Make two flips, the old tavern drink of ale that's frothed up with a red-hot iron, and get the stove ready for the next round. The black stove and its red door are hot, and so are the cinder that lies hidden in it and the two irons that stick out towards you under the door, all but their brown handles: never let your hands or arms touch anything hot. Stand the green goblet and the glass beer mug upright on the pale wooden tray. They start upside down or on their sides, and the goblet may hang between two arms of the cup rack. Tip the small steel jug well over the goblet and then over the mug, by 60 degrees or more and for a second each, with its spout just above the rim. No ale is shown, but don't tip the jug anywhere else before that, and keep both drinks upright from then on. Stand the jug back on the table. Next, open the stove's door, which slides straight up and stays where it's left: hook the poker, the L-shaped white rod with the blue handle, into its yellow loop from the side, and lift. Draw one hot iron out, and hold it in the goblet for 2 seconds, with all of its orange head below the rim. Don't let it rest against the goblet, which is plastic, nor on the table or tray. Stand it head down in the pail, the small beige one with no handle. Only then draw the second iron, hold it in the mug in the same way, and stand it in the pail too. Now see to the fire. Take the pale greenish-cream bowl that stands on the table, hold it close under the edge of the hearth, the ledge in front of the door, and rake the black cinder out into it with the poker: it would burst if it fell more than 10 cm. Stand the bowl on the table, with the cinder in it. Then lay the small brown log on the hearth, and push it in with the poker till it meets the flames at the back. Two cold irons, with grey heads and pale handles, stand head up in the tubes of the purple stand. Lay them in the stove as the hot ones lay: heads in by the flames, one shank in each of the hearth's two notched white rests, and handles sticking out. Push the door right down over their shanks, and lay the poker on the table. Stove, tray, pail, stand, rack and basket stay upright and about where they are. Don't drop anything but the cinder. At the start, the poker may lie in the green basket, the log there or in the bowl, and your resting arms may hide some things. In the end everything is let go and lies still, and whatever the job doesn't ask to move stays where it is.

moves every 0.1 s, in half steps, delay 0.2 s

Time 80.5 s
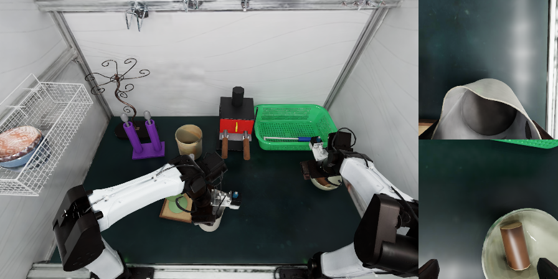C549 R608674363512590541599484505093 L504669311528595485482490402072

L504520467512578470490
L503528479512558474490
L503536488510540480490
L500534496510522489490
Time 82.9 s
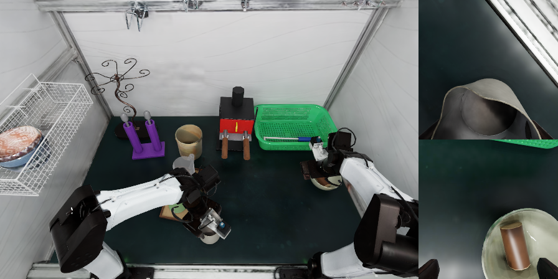C549 R608674363512590541599484505093 L501679304533591475437501422072

hold
L503514501
L504530505502500499490
L504536503
L501534502500500500490
L504524503
L506516504
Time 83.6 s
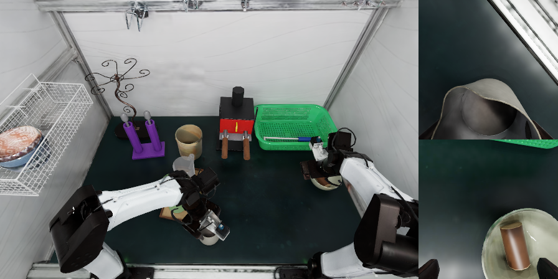C549 R608674363512590541599484505093 L501682304533591475437501422072

L506512504
L504512503
L503512501497500504522
L503512501497500504522
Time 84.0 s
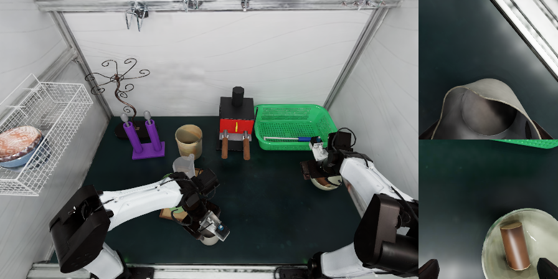C549 R608674363512590541599484505093 L501683304534591476437502422072

L503512501497500504520
L501508502
L504502503
L504498503
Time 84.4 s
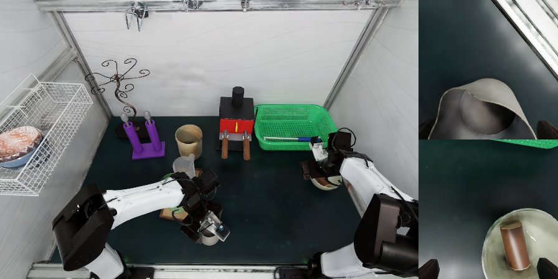C549 R608674363512590541599484505093 L501684304532591474437500422093

L504498503
hold
hold
hold
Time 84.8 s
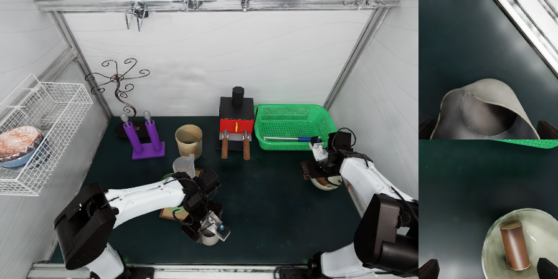C549 R608674363512590541599484505093 L501684304532591475437500422093

hold
R503508505502498499460 L493490499
R505518511504498498460 L486482498498502501500
R506538508504498498462 L480468501
R505562502500498500482 L479458503
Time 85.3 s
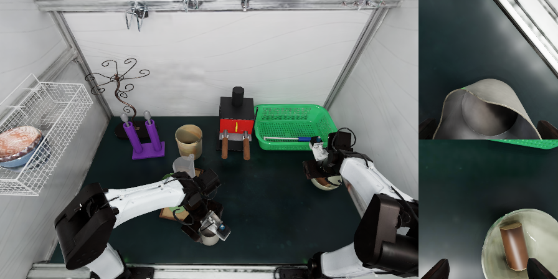C549 R608674363513589543599484505054 L501684304532591474437500422093

R501566497496500502491 L476448505
R500558500 L473444504
R498540501498498501500 L467430505500504500500
R497530499 L461420507
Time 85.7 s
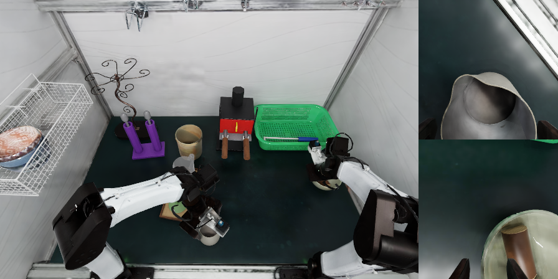C549 R609681363513590542599484505036 L499679306532591474438499422093

R498526496 L457410512507502501500
R497524495 L453406513513498500500
R498522496 L446402512522488496500
R497520495495500503500 L441400515527480492500
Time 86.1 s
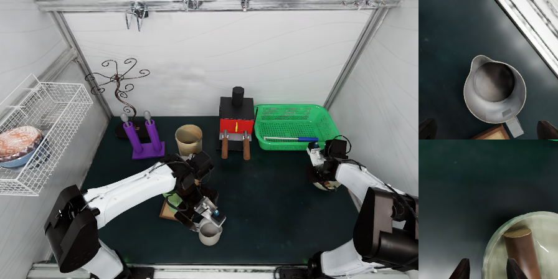C549 R609682363513589544598483504036 L496666310533592478439503421093

R497522495495500503500 L426408526527462487500
R497522493493500503500 L419414539524446486500
R497518495495500503500 L407432542516430488500
R497510495 L402450536508422489500
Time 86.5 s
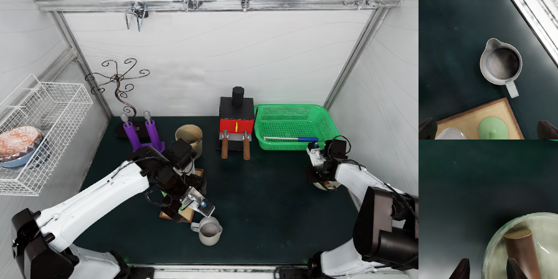C549 R609684363513589543599484505036 L487651315543590498453520414093

R498506496 L401468529499416489500
L404478526494414487500
L406484527491412486500
L408486526491410482500
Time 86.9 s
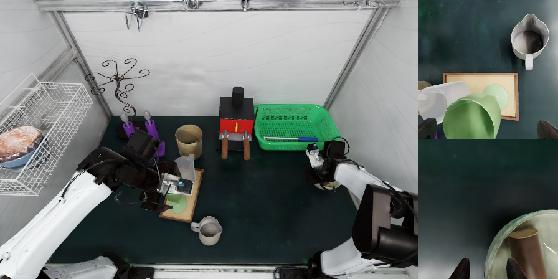C549 R609685363512590541599484505036 L473642322546586521494526404093

L409488523492410479500
L411488522494410478500
L413486526495410476500
L413486530499410474500
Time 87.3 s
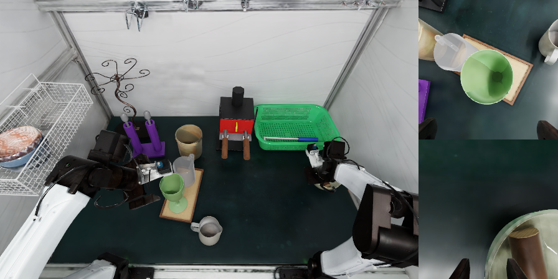C549 R609685363512590541599484505036 L458638327539583539546519414093

L413486530502410472500
L413486530504412471500
L417484531509418472500
L420484532509424473500
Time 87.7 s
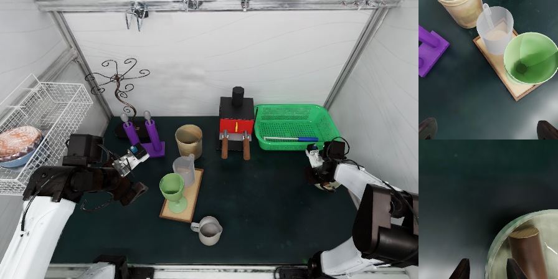C549 R609685363512590541599484505036 L446636332529580552579510439093

L431486528511438477500
L440484524511450481500
L459488517510466489500
L474492510508478494500
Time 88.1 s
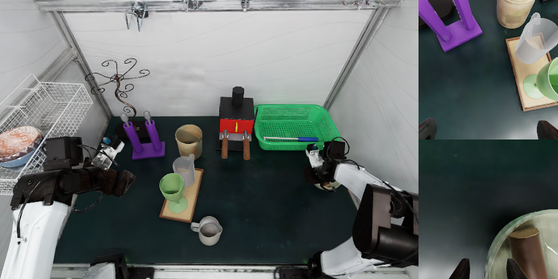C549 R609685363512590541599484505036 L434634336518577561596500471093

L487494506508488498500
L490494507509494500500
L492496506510496502500
L492496506508496503500
